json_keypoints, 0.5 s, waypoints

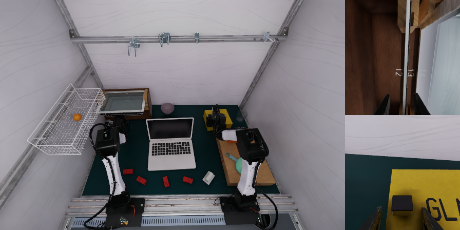R 547 -239 88, 91 5 -41, 6 -100 0, 49. L 576 439 112, 96 27 -4, 3 2 100, 32. Camera -134 52 890, 66 0 -75, -1 -100 0
{"right": {"points": [437.7, -245.3, 137.9, 544.8, -204.3, 88.5, 548.9, -273.4, 88.5]}, "left": {"points": [460.9, 406.4, 116.5, 577.3, 439.1, 137.8, 575.5, 438.1, 86.2]}}

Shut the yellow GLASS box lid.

{"right": {"points": [306.9, -237.3, 187.7, 389.5, -189.5, 107.0, 377.3, -255.1, 86.0]}, "left": {"points": [460.9, 406.4, 114.5, 577.3, 439.1, 136.4, 575.5, 438.1, 83.8]}}
